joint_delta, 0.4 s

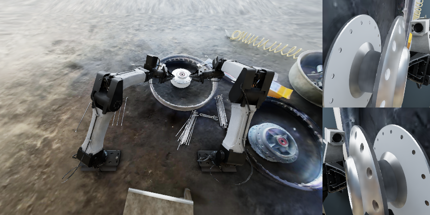R joints -7 146 118 -55 -68 10, 516 -216 63, 16 92 -37, -11 -35 -93, 15. L joints -27 149 116 -1 48 -67, 511 -92 66, 15 -91 -38, 13 -36 92, 12. Camera 50 -9 562, 41 0 -91, 1 -100 0

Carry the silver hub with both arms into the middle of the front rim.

R496493490501501490485 L494507487539480503488
